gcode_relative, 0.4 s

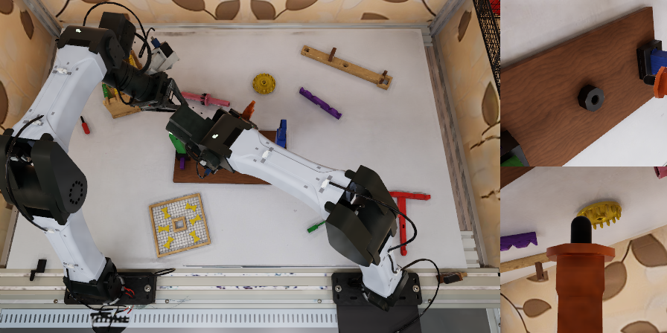R 359 -3 160, 70 -26 -66, 51 83 22, 18. L 389 148 169, -4 -62 -78, -23 -76 61, 42. Camera 7 -18 856, 33 0 -94, 0 -100 0

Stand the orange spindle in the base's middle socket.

T1 G91 G1 X-18.6 Y23.5 Z-22.7 A-6.8 B2.2 C10.3 S0.0
T2 G91 G1 X0.0 Y0.0 Z0.0 A0.0 B0.0 C0.0 S42.3
